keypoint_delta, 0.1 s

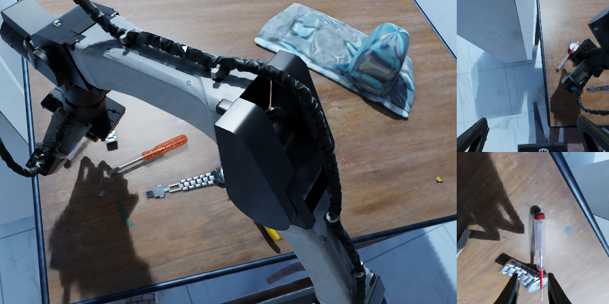R -168 510 286, -21 97 10, -90 -24 38, 32. L -294 258 136, -12 88 46, 97 0 25, 93. Camera 568, 14 88 45, 99 -15 0

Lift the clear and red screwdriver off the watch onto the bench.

R497496500488498498497499494
